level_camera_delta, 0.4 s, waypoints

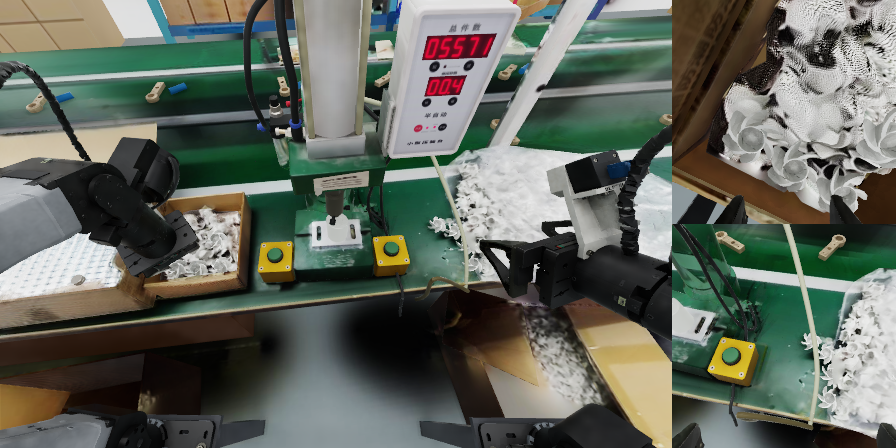R 235 304 186, -24 58 78, 96 0 29, 93. L -291 442 234, -15 97 20, 78 -1 63, 46. Camera 545, -1 82 57, 100 1 0

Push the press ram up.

R423501515541505517493 L505529502496486499496
